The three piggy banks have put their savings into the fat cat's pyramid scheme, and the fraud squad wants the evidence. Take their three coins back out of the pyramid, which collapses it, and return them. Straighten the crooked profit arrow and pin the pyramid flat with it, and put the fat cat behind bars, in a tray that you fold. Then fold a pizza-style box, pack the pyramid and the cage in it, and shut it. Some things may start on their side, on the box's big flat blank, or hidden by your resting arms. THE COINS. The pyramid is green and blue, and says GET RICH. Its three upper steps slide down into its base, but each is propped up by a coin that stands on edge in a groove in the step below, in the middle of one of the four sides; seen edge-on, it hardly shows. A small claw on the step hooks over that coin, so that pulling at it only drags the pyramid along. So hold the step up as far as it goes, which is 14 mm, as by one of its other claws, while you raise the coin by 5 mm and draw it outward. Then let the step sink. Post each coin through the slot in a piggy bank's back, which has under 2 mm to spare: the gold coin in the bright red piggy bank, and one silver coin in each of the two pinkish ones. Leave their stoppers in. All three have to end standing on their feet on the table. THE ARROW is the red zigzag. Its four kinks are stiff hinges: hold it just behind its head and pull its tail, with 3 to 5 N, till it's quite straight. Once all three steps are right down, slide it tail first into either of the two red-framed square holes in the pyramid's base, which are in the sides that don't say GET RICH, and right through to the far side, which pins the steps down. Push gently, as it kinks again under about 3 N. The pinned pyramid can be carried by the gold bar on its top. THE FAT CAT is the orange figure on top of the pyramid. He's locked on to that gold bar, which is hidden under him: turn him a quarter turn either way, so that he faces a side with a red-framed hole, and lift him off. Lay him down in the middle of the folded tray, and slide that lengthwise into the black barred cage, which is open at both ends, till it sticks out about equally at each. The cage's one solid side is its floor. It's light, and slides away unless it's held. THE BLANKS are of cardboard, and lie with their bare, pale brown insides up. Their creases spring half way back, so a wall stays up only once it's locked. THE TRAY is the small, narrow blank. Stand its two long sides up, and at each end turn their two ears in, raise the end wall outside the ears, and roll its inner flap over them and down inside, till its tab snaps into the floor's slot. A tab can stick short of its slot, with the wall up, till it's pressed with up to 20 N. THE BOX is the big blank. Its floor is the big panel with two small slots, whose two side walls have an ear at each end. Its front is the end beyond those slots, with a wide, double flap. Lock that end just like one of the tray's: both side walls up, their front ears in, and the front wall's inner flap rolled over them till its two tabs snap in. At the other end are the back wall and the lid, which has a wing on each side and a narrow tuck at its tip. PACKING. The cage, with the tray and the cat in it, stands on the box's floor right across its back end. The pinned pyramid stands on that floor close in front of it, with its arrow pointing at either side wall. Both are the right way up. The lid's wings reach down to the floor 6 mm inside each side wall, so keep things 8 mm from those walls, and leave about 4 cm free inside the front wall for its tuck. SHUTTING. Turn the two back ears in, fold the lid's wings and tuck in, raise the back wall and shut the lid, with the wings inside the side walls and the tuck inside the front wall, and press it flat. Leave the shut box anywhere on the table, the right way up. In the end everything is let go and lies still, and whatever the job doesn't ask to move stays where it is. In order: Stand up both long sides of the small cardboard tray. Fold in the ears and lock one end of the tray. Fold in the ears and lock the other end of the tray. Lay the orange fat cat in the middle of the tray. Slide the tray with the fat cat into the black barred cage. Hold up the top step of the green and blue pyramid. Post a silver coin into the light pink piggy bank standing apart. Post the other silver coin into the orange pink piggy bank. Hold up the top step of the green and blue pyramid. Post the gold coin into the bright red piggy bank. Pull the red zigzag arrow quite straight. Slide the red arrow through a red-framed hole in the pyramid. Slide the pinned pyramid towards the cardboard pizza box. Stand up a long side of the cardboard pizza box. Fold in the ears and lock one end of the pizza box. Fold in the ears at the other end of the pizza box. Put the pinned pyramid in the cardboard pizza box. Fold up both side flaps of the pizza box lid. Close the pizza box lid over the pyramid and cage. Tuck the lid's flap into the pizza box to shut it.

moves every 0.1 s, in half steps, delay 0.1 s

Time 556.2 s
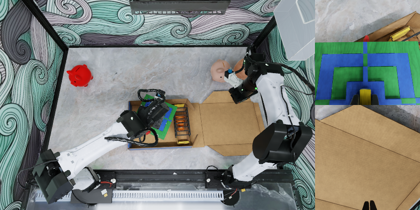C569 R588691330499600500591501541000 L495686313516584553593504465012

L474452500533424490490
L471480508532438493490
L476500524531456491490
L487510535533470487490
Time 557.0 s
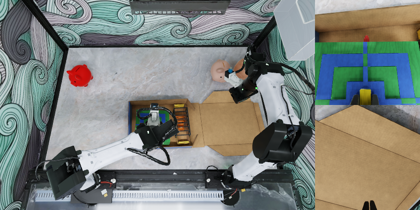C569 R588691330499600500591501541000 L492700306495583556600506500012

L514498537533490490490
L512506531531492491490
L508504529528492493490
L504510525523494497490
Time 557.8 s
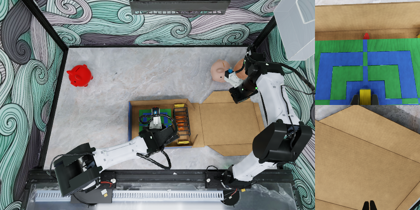C569 R588691330499600500591501541000 L495708308497575566600501503012

L494496512507498499490
L494494512507498499490
L494494512507498499490
L496494511507498499490
L494494512507498499490
L494494512507498499490
L494494512506498501490
L496494511507498499490
L496498508507498499514
L496502505507498499511
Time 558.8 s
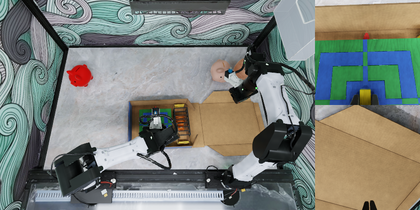C569 R588691330499600500591501541000 L495709308497575566600501503012

L496502505506498501523
L492500506507496502514
L489500506505496504508
L489500506505496504500
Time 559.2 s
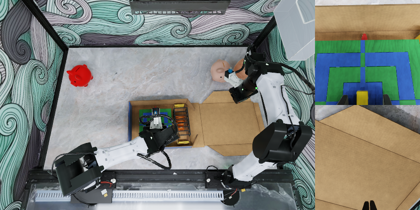C569 R588691330499600500591501541000 L496709308499575566600499504036

L486500505505498506500
L486500505505498506500
L485460507505498504500
L485422507505498504500
L472396507497500502500
L464370505490502500500
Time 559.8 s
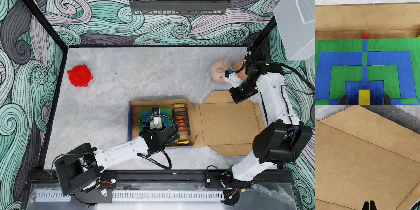C569 R588691330499600500591501541000 L495706308498576565600500503036

L416402502469502499500
L371448494448502505500
L340490483429504510500
L338508471419510510500
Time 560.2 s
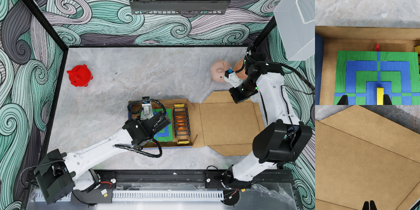C569 R588691330499600500591501541000 L481694311499588548600496509036

L373524464429514507500
L409528464444518503500
L454544470467518500500
L479564476481518502500
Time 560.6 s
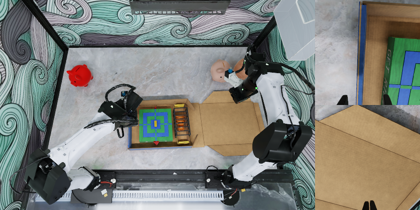C569 R588691330499600500591501541000 L465699309499598520599499511036

L486574483491512505500
L490566497498508504500
L496540511506506501500
L497524515508504501500
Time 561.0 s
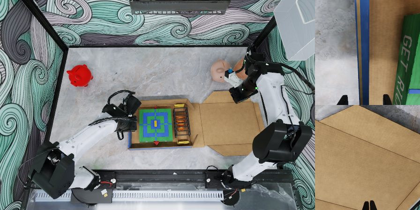C569 R588691330499600500591501541000 L463711305499599510600501505036

L493510513508504501500
L490504510507502502500
L486500505505502504500
L485498504504502505500
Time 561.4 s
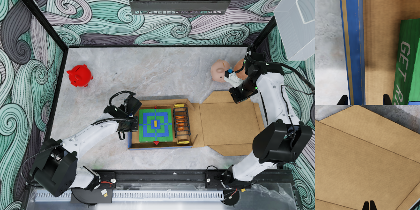C569 R588691330499600500591501541000 L465713306501599513600498505036

L484498502502502506500
L484498502502502506500
L482498504502502506500
L482498504502502506500
L484498502503502508500
L484496502503502508500
L484498502503502508500
L484498502503502508500
L484496502503502508500
L484498502503502508500
L484496502503502508500
L484496502503502508500
L484498502503502508500
L484496502503502508500
L484496502503502508500
L484498502503502508500
L484498502503502508500
L484496502503502508500
L484498502503502508500
L484498502503502508500
L484496502503502508500
L484496502503502508464
L484498502503502508464
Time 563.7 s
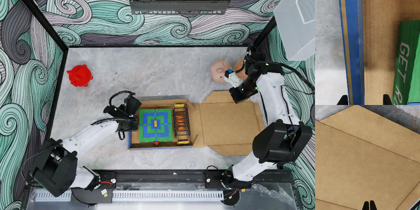C569 R588691330499600500591501541000 L464713306501599513600499505016

L486496501502502506485
L490496503502502503492
L490496503502502503492
L490496503502500503492
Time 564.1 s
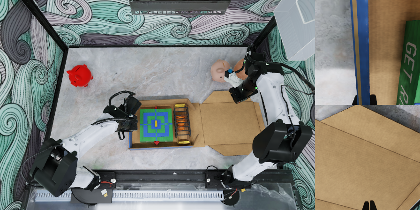C569 R588691330499600500591501541000 L463713306499599513600500504008

R490496510510514497514 L480488503506500501492
R483490521519528495506 L467478503510500500492
R478494530525552493506 L441480495510500500492
R470496533530572489500 L417482491508498501492
R471496538531584488509 L406482490508498501492
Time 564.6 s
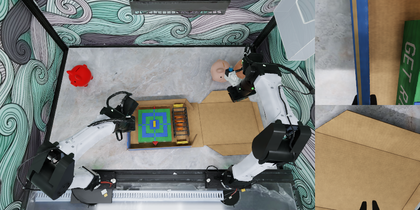C569 R585692333501600505597498525007 L458713305501599513600498505009

R474498541534592489506 L405482488508500504492
R481506540530598487509 L416482487506502505492
R484516538529600485506 L426484487506504505492
R485512539529600485509 L444484490506504505492
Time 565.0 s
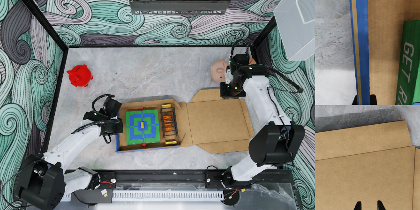C569 R579693337511599513598492483019 L445713302500599513600499509009

R488514540528600483506 L458484492505506504492
R490512536528600483509 L474484495505506504492
R491504537531600481506 L482484499505506504492
R490500536532602480509 L487490500504504505492
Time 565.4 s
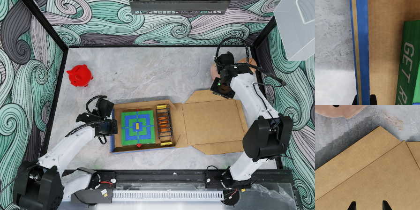C569 R575697342523596514581489442030 L441713302500599513600499508008

R490500536533602477506 L488496501504504505492
R491502530531602478509 L488496501504504505492
R491504525530600477506 L487496500502504506492
R495502514526592478507 L487496500502504506492
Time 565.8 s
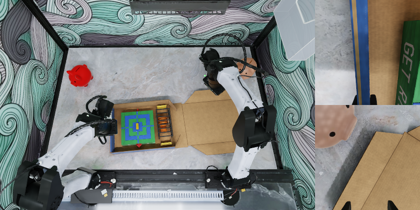C569 R570699349536593512546494411041 L441713302500599513600499508008

R499498508523582477500 L487496500502504506492
R503496498517564479500 L487496500502504506492
R508494494511548481500 L487496500502504506492
R510492487508530484500 L487496500502504503492
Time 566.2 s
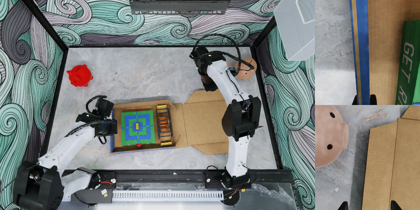C569 R567701352543590506513501401045 L441713302500599513600499508008

R513492487503518485500 L490496500502504503492
R511492489502508486500 L492496499
R510494490500504487500 L493496498
R508494494500502487500 L493496498
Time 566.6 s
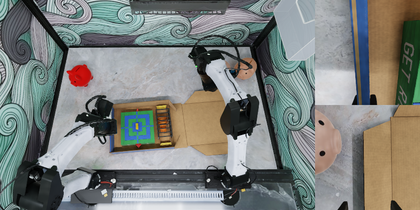C569 R568700352544590504506502400045 L441713302500599513600499508009

R508494494500500487500 L493496498
R509494495500500487500 L493496498
R509494495500500487500 L493496498
R509494495500500487500 L493496498
R509494495500500487500 L494496499
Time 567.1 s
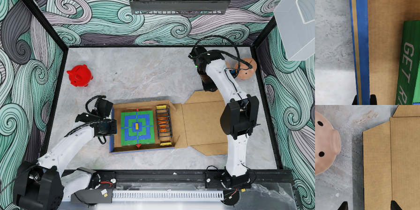C569 R568700352544589504506502400045 L441713302500599513600499508009

R508494494500500487500 L496496501
R508494494500500487500 L498496504
R506496495500500490500 L498496504
R506496495498500491500 L498496504
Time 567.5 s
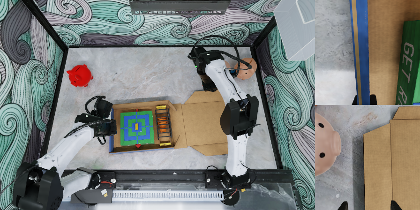C569 R568700352546589505506502400045 L440713301500599513600499508009

R506496495498500491500 L498496504
R508498497499500493500 L498496504
R506498498501500492500 L498496504
R506498498501500492500 L498496504
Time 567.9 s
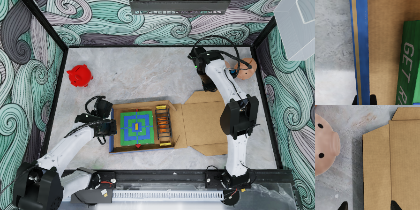C569 R568700351546588504505502400045 L440713301500599513600499508009

R506498498501500492500 L498496504
R506498498499500493500 L498496504
R504498499499500493500 L498496504
R504498499499500493500 L500498503
R504498499499500493500
R505500496499500493500
R505498496499500493500
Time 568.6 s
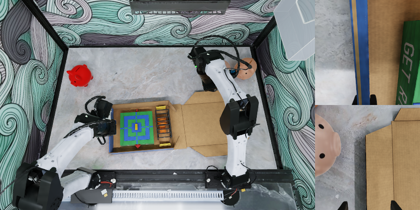C569 R568700351547588504505502400045 L440713301499599513600500507009

R503498498499498493500
R503500498501498494500
R502512496495498496500
R499524493490498497500
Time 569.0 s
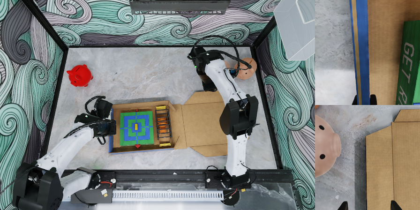C569 R568700351547588504505502400045 L440713301499599513600500507009

R498546491483496498500
R496558488477496500500
R495546491481496502500
R495540491483496501500
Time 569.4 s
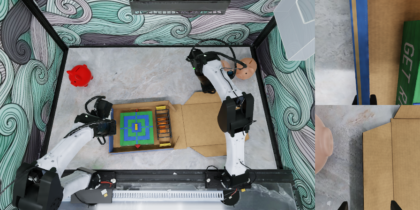C569 R568708351548588497506494400045 L440713301499599513600500507009

R499532493484498499500
R501530494485498497500
R503526490488498497500
R503522488488498497500
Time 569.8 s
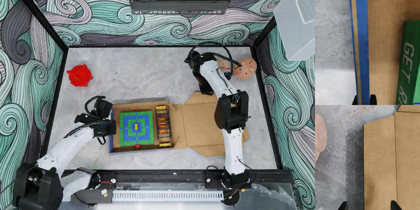C569 R568713351549587493506489401045 L440713301499599513600500507009

R503516488488498497500
R503520488488498497500
R501522489488498497500
R503516488489498499500
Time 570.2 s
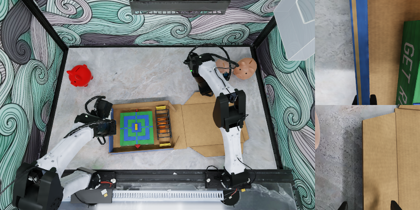C569 R568715350550586490506485401045 L440713301499599513600500507009

R503512490489498499500
R501512492489498499500
R501510492492498499500
R501508489492498499500
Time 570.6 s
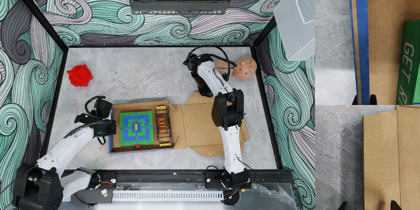C569 R568717351550586488506483402045 L440713301499599513600500507009

R503504488493498501500
R503504488493498501500
R503502488493498501500
R503504488493498501500
R503504488493498501500
R501504489493498501500
R501504489493498501500
R503504488493498501500
R503504488493498501500
R503502488493498501500
R503504488493498501500
R501502489493498501500
R501504489493498501500
R501504489493498501500
R503504488493498501500
R503504488493498501500
R503502488493498501500
R501502489493498501500
R501504489493498501500
R501504489493498501500
R503502488493498501500
R503504488493498501500
R503504488493498501500
R498492478498500501500
R497482470507500502500
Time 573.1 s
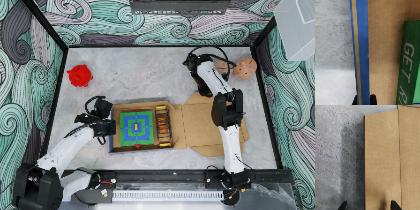C569 R568717350550586488506483402045 L440713301499599513600500507008

R496472465507500502500
R490450477514502505500
R491440485514502505485
R495446474507502502485
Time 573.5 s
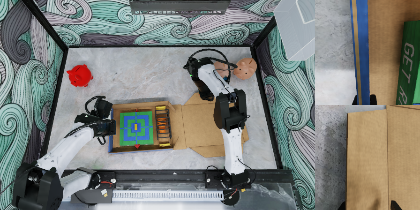C569 R569715345551585488506483402039 L440713302498599514600501506008

R497458467504502502476
R495466468504500502484
R500470474516500501486
R505472481528498496494
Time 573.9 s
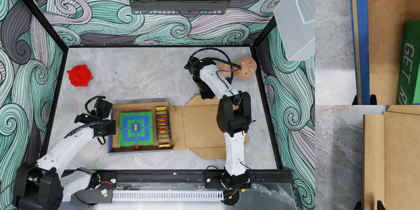C569 R569712342550586491506486401012 L440713302498599514600501505008

R505474486536500497494
R504478495543500500500
R503484500550502502500
R502488506558502503500
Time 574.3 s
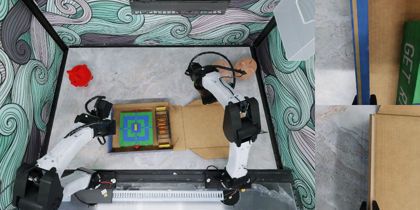C569 R569710337551586501507497400005 L440713302498599514600501505008

R502492509562504505500
R502492509562504505500
R499494516548504503500
R500494520532504503500
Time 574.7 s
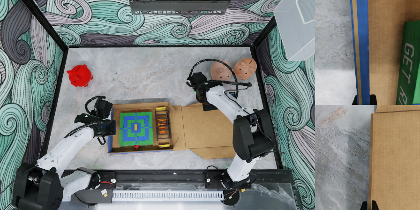C569 R569710334549585521508520402004 L440713302498599514600501505008

R498498524508502501511
R499502518491502502511
R499498516480500500519
R502496506473500501512
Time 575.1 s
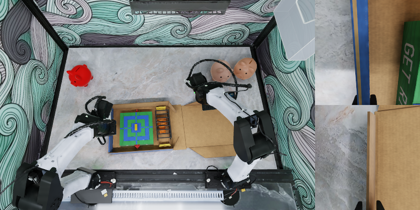C569 R568710338549584523507523403020 L440713301498599514600501506008

R507474492474500500506
R508452484476498498500
R507432469478496502500
R507422457480496503500
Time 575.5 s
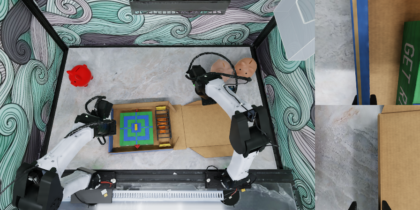C569 R568704340548586516506515401026 L440713301498599514600501506008

R510440454482496504500
R512456435492496509505 L503496513
R513470419501494517505 L501494524502500499492
R512484417504494518500 L503492530
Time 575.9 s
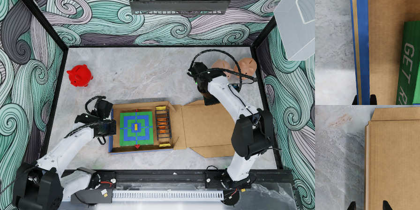C569 R569699331547588510508507401030 L440713302498599514600501506008

R507490424509494521500 L500492536503498498492
R501498433511494524500 L498494537
R499504437510494523500 L496496534
R500502434514494525507 L496496531503498500492
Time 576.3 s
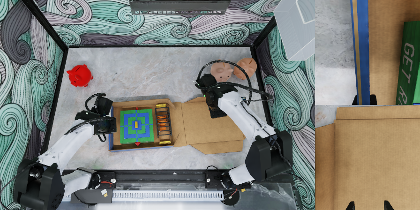C569 R571698317539591512508509401030 L440712305498599514600501508008

R500502434515494526507 L497496528
R499504437513494523500 L497496525
R499500437513494523500 L497496522
R497504434511492524500 L498496520
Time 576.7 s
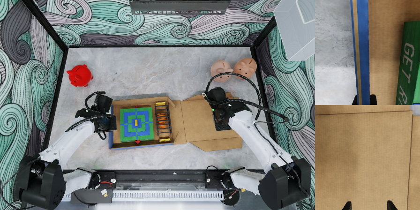C569 R572698306529594518509516402037 L440712306498599514600501509008

R500508434510492523500 L498496517
R500506432510494523506 L497500512
R497506434509492521506 L496502505500502500492
R498510436508492519500 L494504499
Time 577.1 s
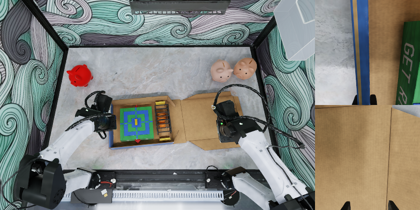C569 R573698294519595523508522403042 L440712307498599514600500509008

R498508451505494516500 L494504499
R500510457503494513500 L494504499
R498510461501494512500 L496504498
R498512461500494510500 L496504498
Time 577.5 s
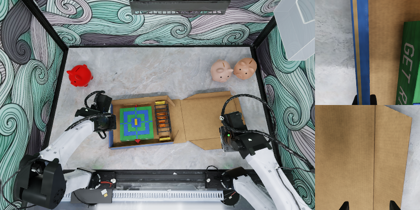C569 R573698287512596526508526404042 L440712307498599514600500509008

R499510466502494509500 L496504498
R498510471501494507500 L496504498
R498510478501496507500 L496504498
R500510480501496507500 L496504498
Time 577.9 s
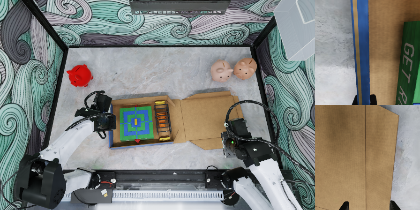C569 R573698283509596528508527404042 L439712307498599514600500510008

R500510480501496507500 L499504498
R498508478502494506500
R496508482502494506500
R496508488501496504500
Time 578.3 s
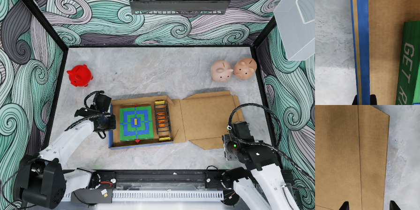C569 R573698280507596529508528404042 L439712307499599514600500510008

R495510494
R496508498
R496508498
R496508498
R496508498
R497508500
R497508500
R497508500
R497508500
R497508500
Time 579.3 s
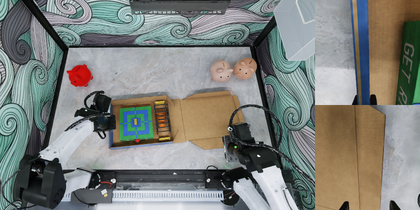C569 R573699280506596528508527404042 L439713307499599514600500510008

R496506501
R495502504
R496500505
R498500504
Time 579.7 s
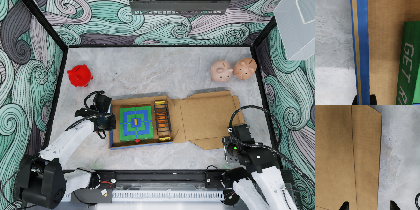C569 R573700279505596527509527404042 L439713307499599514600500509008

R498498504
R498498504
R498498504
R498498504
R498498504
R498500504
R498498504
R498500504
R498500504
R498500504
R498510517513500500500
R499520528523502500500
R501544530533504500500
R501556534537506499500
R501556534537506499500
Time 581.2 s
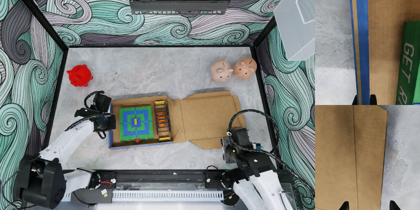C569 R573708280505593536509536407042 L439713307499599514600500509008

R501544537537508502500
R500522538532508503500
R500510536527506502500
R501496530520506500500
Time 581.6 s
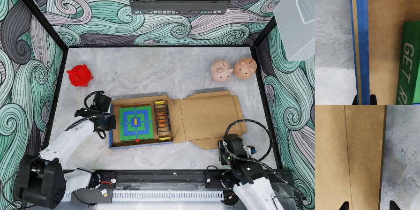C569 R573716282504588547508546412042 L439713307499599514600500509008

R501492524516504501500
R495478532510502503500
R490470543504500502500
R490464549
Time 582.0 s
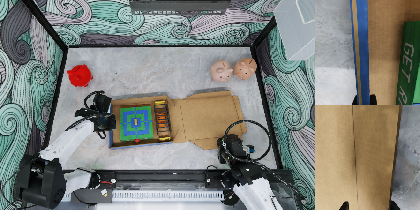C569 R573716284505588548507548412042 L439713307499599514600500509008

R489452554508498504500
R490454549514498505488
R490454546518498504488
R491460535515498503477
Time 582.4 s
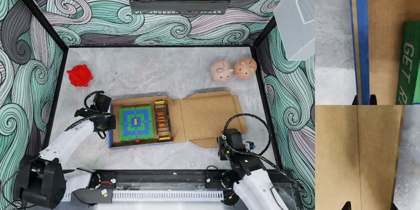C569 R573714286505590544508544410031 L439713307499599514600500509008

R494464528515498503483
R495474532482498499486
R494480535451500495494
R494484545428500493494
